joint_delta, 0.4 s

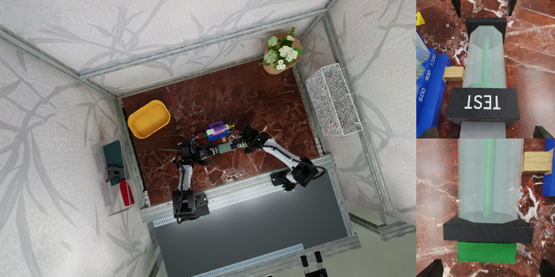R joints 32 100 65 -46 -14 -59, 269 -93 66, 1 29 -96, 100 2 1, 85. L joints -12 98 42 -14 57 66, 265 103 70, 1 -86 -51, -100 0 0, 81. Camera 285 116 1378, 5 -1 -100, -27 -96 0

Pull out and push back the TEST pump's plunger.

R515509499505513533501 L487522508523507487501
